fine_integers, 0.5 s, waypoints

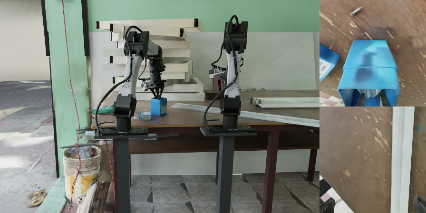R 258 -282 135, 10 26 -96, 78 -62 -9, 90. L 335 64 96, -14 -12 -98, 69 -72 -1, 15. Camera -1070 144 347, 98 -6 -21, -6 -100 0
25816,-28179,13464,-26457,-12583,-2968,9050,33470,6426,9551,28529,11445,-2606,1529

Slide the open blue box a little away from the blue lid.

26263,-21193,13464,-25764,-11273,-5532,9180,33470,6426,12051,28370,11568,-2689,1630
